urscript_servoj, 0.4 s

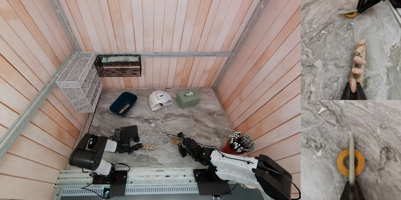R joints 49 59 10 -3 13 15, 184 -147 15, 56 32 -77, 49 -87 0, 7. L joints -11 88 13 16 59 55, 183 122 23, 9 -89 -45, -99 -11 1, 10. Camera -113 62 871, 64 -1 -77, -2 -100 0
servoj([0.8586, 1.0228, 0.1813, -0.0564, 0.2234, 0.2698]) # right
rq_move(235) # right
servoj([-0.1926, 1.5289, 0.2270, 0.2710, 1.0277, 0.9640]) # left
rq_move(228) # left

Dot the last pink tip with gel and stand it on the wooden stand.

rq_move(255) # right
servoj([-0.1898, 1.5291, 0.2073, 0.2844, 1.0258, 0.9715]) # left
rq_move(255) # left
